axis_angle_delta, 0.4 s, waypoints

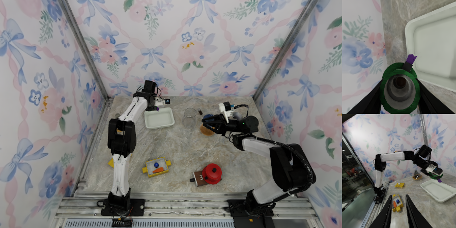R 308 -82 284, 5 99 10, 94 -1 -35, 28. L 564 199 138, 60 -5 -80, -80 -3 -60, 58. Camera -120 83 879, 63 0 -78, 0 -100 1

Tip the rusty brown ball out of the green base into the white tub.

right position: 0.0 0.0 0.0; rotation: -0.14 0.97 0.19 0.1; gripper: 2.7
left position: 0.0 0.7 0.3; rotation: 0.97 -0.20 0.17 0.8; gripper: 1.8
